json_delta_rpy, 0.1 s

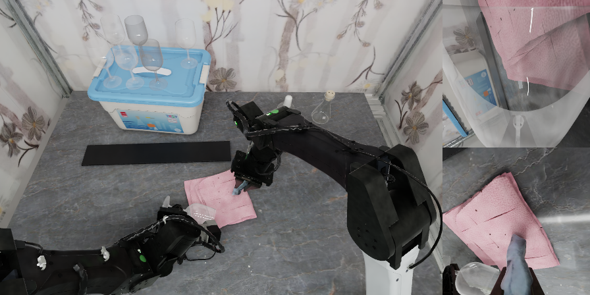R 331 -46 67, -9 29 -95, -23 -94 -26, 21. L 270 121 47, 83 -2 -55, -54 17 -82, 6. Camera -6 -2 712, 58 2 -81, 2 -100 -1

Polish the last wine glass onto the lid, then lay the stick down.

{"right": {"grip": 0.00}, "left": {"position": {"x": 0.2, "y": -0.2, "z": -7.9}, "rotation": {"roll": 1.0, "pitch": 0.8, "yaw": 0.3}, "grip": 0.00}}
